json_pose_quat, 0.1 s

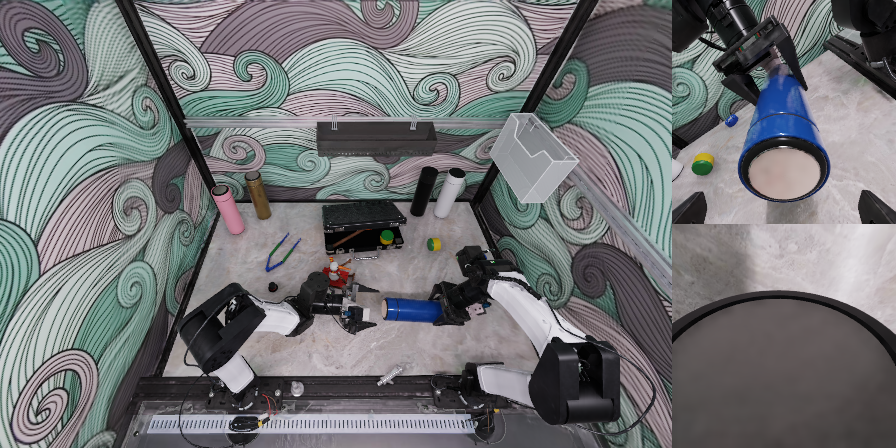R 185 -226 113, 0 43 -90, -100 1 1, 65. L 186 -45 145, 0 -98 -19, -82 11 -56, 88. Camera -131 56 876, 65 0 -76, 0 -100 -1
{"right": {"position": [0.185, -0.226, 0.113], "rotation": [0.153, -0.688, 0.692, 0.156], "gripper": 0.065}, "left": {"position": [0.186, -0.045, 0.145], "rotation": [0.296, 0.357, -0.683, 0.564], "gripper": 0.088}}

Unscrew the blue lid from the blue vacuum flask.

{"right": {"rotation": [0.153, -0.688, 0.692, 0.157], "gripper": 0.050}, "left": {"position": [0.185, -0.063, 0.139], "rotation": [0.299, 0.353, -0.679, 0.571]}}
